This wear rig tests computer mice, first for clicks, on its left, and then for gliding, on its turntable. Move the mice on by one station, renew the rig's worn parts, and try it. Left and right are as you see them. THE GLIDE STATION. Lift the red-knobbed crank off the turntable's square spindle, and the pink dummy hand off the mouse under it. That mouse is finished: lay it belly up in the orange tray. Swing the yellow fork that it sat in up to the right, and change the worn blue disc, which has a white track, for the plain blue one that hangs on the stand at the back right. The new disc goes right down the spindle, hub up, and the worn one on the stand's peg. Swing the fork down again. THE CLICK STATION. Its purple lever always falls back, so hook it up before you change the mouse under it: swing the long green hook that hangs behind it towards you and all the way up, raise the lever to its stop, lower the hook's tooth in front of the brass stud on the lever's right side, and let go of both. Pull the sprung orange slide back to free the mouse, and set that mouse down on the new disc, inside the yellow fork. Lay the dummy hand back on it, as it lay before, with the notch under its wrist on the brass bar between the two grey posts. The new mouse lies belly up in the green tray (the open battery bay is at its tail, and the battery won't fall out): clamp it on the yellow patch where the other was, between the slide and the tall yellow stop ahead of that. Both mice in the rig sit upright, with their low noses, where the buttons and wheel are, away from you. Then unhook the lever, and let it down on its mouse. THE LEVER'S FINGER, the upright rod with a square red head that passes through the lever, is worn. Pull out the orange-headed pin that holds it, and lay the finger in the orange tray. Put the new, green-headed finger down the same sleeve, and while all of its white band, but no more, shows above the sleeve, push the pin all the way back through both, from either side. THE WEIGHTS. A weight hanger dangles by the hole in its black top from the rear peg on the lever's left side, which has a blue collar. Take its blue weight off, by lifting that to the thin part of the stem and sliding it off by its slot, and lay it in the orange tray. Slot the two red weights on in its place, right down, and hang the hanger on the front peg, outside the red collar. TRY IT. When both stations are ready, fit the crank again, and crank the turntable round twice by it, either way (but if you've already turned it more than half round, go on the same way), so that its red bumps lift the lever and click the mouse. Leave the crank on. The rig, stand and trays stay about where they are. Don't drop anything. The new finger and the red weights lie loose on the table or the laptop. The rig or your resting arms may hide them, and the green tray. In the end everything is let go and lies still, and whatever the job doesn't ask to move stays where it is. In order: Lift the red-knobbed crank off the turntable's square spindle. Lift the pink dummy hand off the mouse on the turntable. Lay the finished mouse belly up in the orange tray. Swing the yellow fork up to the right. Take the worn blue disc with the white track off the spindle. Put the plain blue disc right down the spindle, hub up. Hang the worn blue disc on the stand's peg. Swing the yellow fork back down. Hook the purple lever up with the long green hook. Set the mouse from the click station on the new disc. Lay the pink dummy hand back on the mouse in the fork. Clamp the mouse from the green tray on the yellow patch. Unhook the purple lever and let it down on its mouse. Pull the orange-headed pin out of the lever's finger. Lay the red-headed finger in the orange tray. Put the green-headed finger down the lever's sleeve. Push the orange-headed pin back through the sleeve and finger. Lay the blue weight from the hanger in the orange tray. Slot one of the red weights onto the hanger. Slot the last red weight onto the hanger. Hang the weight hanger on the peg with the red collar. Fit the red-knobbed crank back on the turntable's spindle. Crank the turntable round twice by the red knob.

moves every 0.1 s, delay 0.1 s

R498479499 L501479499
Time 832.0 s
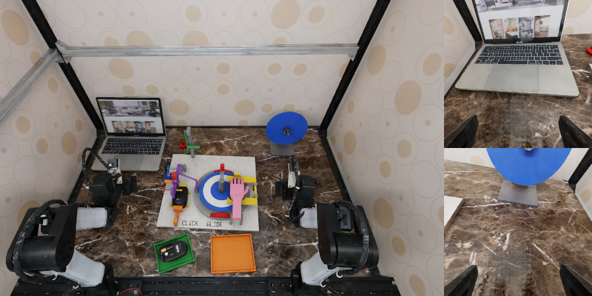C549 R571708384510548587598481499093 L398700382493545589600508504094

R496457498 L502457498500501500500
R478450494497501502460 L511449489498508500500
R460453492494501503460 L520450483497515500500
R440478481486502506471 L534473467490524501500
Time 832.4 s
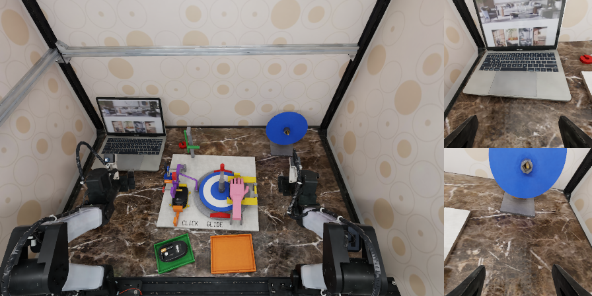C549 R567695384508546589598482501065 L399689380495543590600507502094

R435498471479505506492 L544493456483530501500
R436501467478509506500 L550496449481535501500
R439495467480511505500 L555491446482538501500
R442491469481513505500 L557488444483540501500
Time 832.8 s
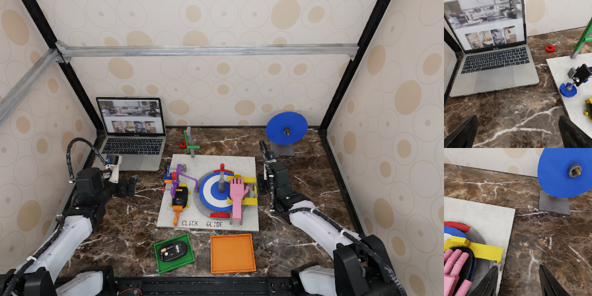C549 R540690377499559581599489510047 L410682369518553583597507475094

R443493469481513504500 L557488442483540501500
R443494469481513503500 L554490443484538500500
R443493469482512503500 L549491445485535500500
R454497476485512502500 L534494459489524499500
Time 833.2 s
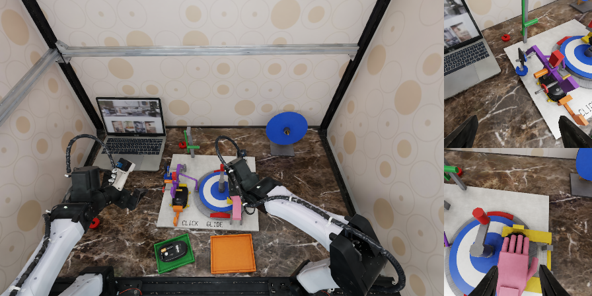C549 R514686368497572569600497508047 L424677356544564563582501442094

R464503483487511501500 L520495473493515499500
R486520499491510499500 L509495485497508499500
R499531513495508498500 L505492492500505499500
R505525513498505498500 L505489496502504499500
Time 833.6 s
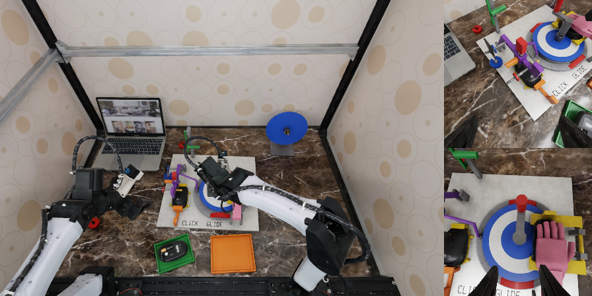C549 R500688364499580560600500503047 L430678348552570550573495431094

R503514510500503499500 L505488498503503498500
R501504505 L504488498503503498500
R499500503 L504487499504503498500
L504488499503503498500
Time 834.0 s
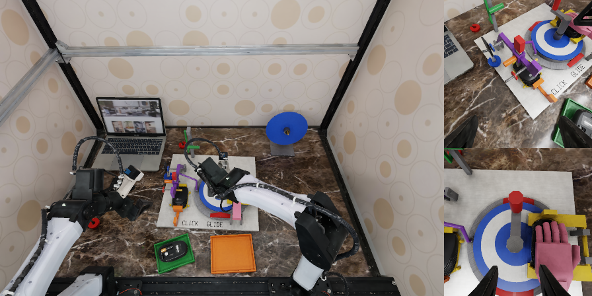C549 R501693366501581559600498500047 L430679347552570549572495431094

L504488499503503499500
L504488499503503499500
L503488499503503499500
L503488500504502499500
L503488500504502499500
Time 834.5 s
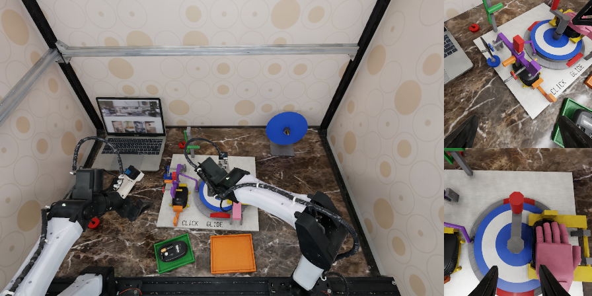C549 R501693366501581559600499500047 L430679347552570549572494431094

L504488500504502498500
L503488500504502498500
L503488500504502498500
L503488500504502498500
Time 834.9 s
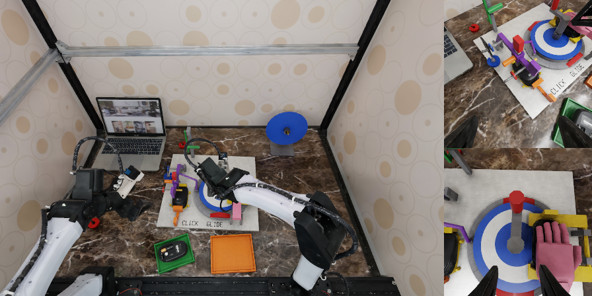C549 R501693366502581559600498500047 L430678347553570549572494430094

L504488500504502499500
L504488500504502499500
L503488500504502499500
L502488500504502498500
L502488500504502498500
L503488500504502499500
L503488500504502499500
L503488500504502499500
L503488500503502499500
L503488500504502499500
L502488500504502499500
R499507506500502500500 L502488500504502499500
R498513511 L503488500504502499500
R498516515499503500500 L503488500503502499500
R497509512 L503488500503502499500
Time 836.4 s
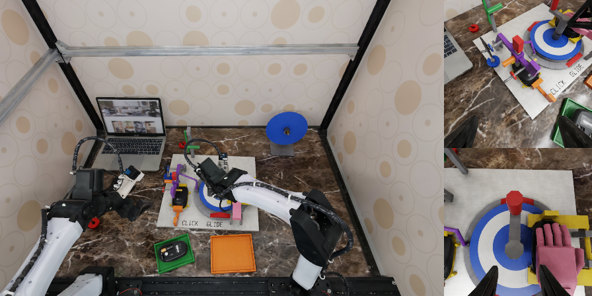C549 R502696368504581558600497498047 L430678347553570548572494430094

R496504510 L502488500504502499500
R494501509502501503500 L503488500504502499500
R494501510502501503500 L503488500504502499500
R495503509 L503488500503502499500
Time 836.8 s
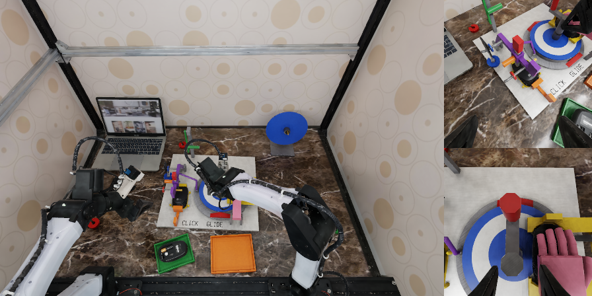C549 R502700370505581558600496496047 L430678347553570548571494430094

R495503509 L502488500503502499500
R495502509501501502500 L502488500504502499500
R495503509 L503488500504502499500
R495501507 L503488500504502499500
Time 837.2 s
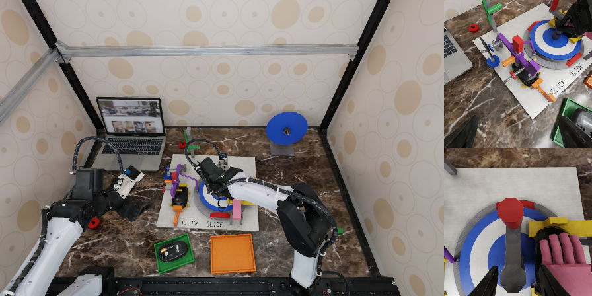C549 R501702373506581558600497494047 L430678347553570548571494430094

R496499505 L503488500503502499500
R496497503 L503488500504502499500
R496496502 L503488500504502499500
R497496502 L502488500504502499500
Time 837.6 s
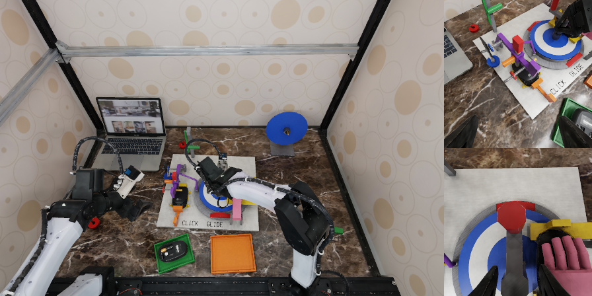C549 R501703374506581558600497494047 L430678347553570548571494430094

R497496502 L502488500503502499500
R497496502 L503488500503502499500
R497496502 L503488500503502499500
R497496502 L503488500504502499500
R497497502 L502488500504502499500
R497497501 L503488500503502499500
R498499500 L503488500504502499500
L503488500504502499500
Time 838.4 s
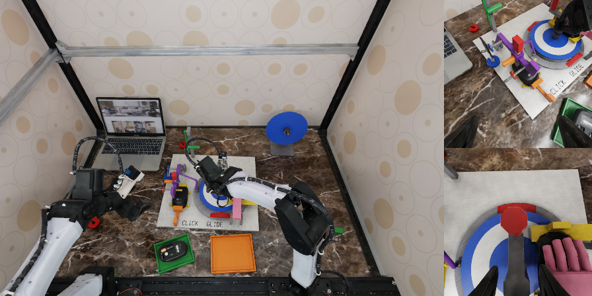C549 R501702374506581559600498494047 L430678347553570548571494430094

L502488500503502499500
R498499500 L502488500504502499500
R498499500 L503488500504502499500
L503488500504502498500
L503488500503502498500
L503488500503502499500
L503488500504502499500
L503488500504502499500
L503488500503502499500
L503488500503502499500
R499501499 L503488500504502499500
L502488500503501499500
L502488500503501499500
L502488500503501499500
L502488500504501498500
R500501499499500499460 L502488501504501499500
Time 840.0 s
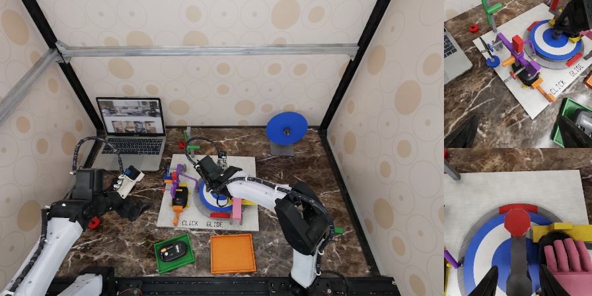C549 R500702374505581559600499494047 L430678347553570548571495430094

R500501499499500499460 L502489500503501499500
R501501499499500499473 L503490500503502499500
R501501499500500500478 L502491501502501499500
R501501499500500500478 L502491500
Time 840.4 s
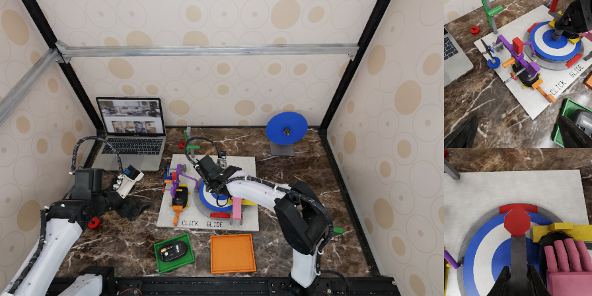C549 R500702374505581558600498494022 L430678347553569549571495430094

R501501499500500500478 L502491500
R502487498 L502492500
R502473498 L502493500
R502464497 L502493500
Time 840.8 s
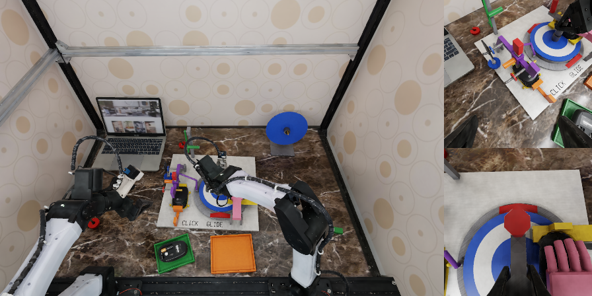C549 R500701374505581558600498494022 L430677347553569549571496430094

R503459497 L502493500
R515463486497500502490 L502493500
R527466476493500502490 L502494500
R544472459486500502490 L502496500
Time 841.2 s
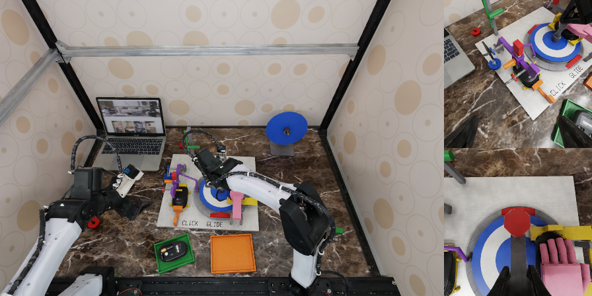C549 R501694373505583555600497495022 L430676348553569550571496430094

R556480449481500501490 L501498499
R563494440476499500490 L501499499
R565506434473497499490
R563517432472496500490
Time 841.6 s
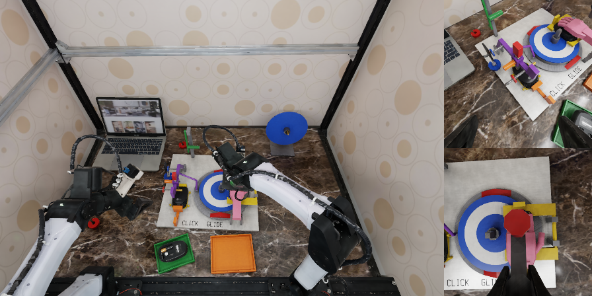C549 R517686361504591541600500492022 L431676348553568550571496430094

R561523431472495500490
R558527432473494501490
R555530433473494502490
R544534443478493503490
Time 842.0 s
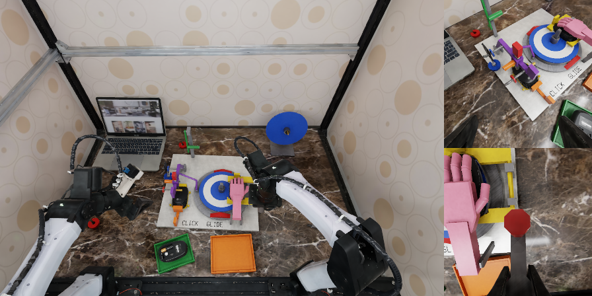C549 R537693342504599516600498491022 L431676347554568550571496430094

R533536453482493503490
R516538469489493503490
R505538482494494503490
R499535493499495503490
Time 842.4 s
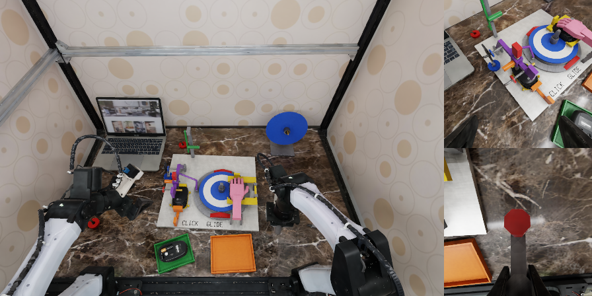C549 R549704329503600497600497492022 L431676347554568550571496429094

R498532498501496503490
R498529499501497502490
R498527498
R499518498
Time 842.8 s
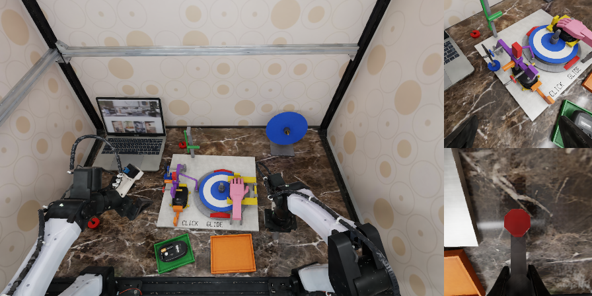C549 R548714329502600497600498496022 L431676347554568550571496429094

R499510497
R499504496
R500503494
R501503492
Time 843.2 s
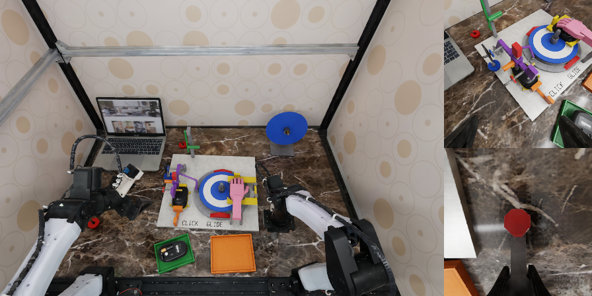C549 R548717330501600499600499496022 L431676347554568550571496429094

R501503491
R501503491497499500490
R501503491497499500490
R501503491497499500490
R501503491
R501503491
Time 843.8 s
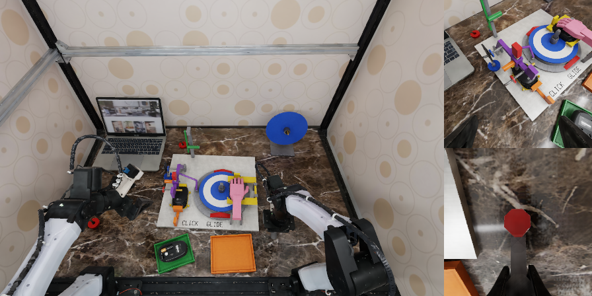C549 R548717330501600499600499496022 L431676347554568550571496429094

R501503491
R501503491
R501503491
R501502493
R501500495
R500499497
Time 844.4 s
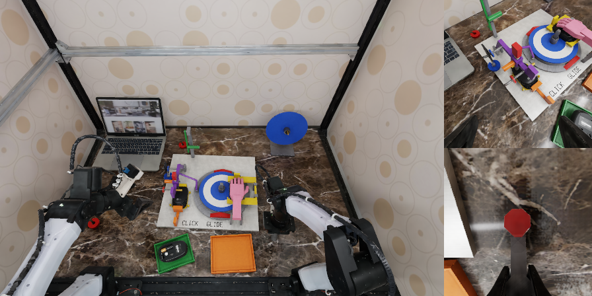C549 R548718329501600498600499496022 L431676347554568550571496429094

R500499497
R500499497
R501499497
R501499497
R501499497
R500499497
R500499497
R500499498
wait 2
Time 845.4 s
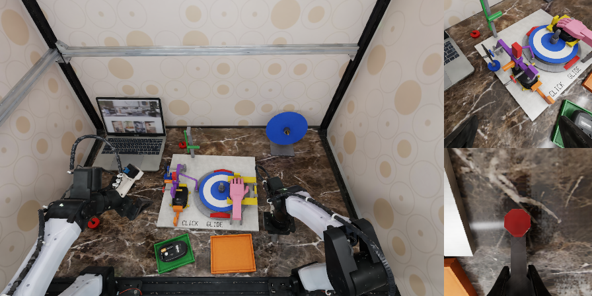C549 R548718328501600497600499496022 L431676347554568550571496429094

hold
hold
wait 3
R500500500500500500530
R500500500500500500530
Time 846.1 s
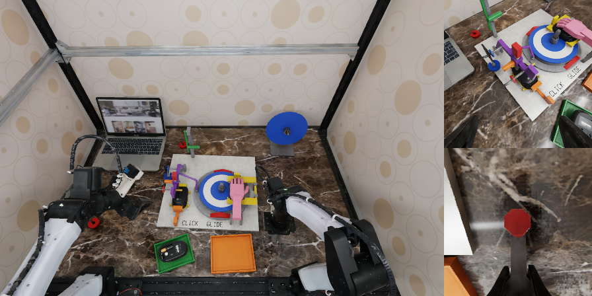C549 R548718328501600497600499496024 L431676347554568550571496429094

R500500500500500500525
hold
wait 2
R500486501
R501472501
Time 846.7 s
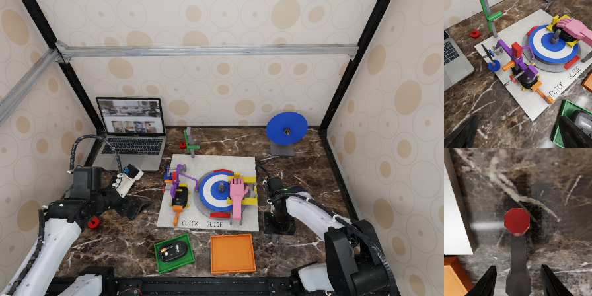C549 R548717328501600497600499496051 L431676347554568550571496429094

R496459506502500500509
R490453510504500500509
R481460513505500500505
R474469514505501499500
